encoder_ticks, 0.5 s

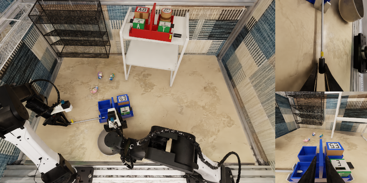R joints 75 131 61 62 62 6, 275 123 96, 98 20 -8, 20 -98 1, 23. L joints 33 124 78 -81 21 111, 236 386 27, -29 -61 -74, -87 -17 47, 13. Camera -2 0 744, 52 1 -86, 0 -100 -1
2897,3539,2747,2750,2757,2120,23,2421,3459,2938,1129,2287,3312,13

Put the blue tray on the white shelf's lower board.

2889,3543,2754,2764,2743,2115,19,2421,3459,2938,1129,2287,3312,0
